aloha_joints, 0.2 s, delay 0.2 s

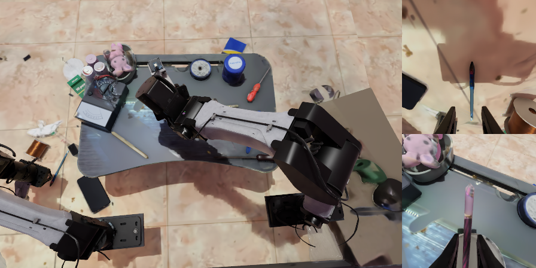R joints 54 116 75 -10 25 26, 363 77 326, 67 19 -71, 29 -96 3, 23. L joints 55 144 66 -13 0 -101, 202 551 74, -1 -1 -100, 44 90 -1, 32. Camera 64 30 966, 25 -6 -97, -12 -99 3
[0.957, 2.507, 1.150, -0.230, -0.003, -1.765, 0.34, 0.939, 2.031, 1.308, -0.177, 0.434, 0.446, 0.24]

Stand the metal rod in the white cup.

[0.957, 2.507, 1.150, -0.230, -0.003, -1.765, 0.34, 0.939, 2.011, 1.304, -0.163, 0.435, 0.444, 0.24]
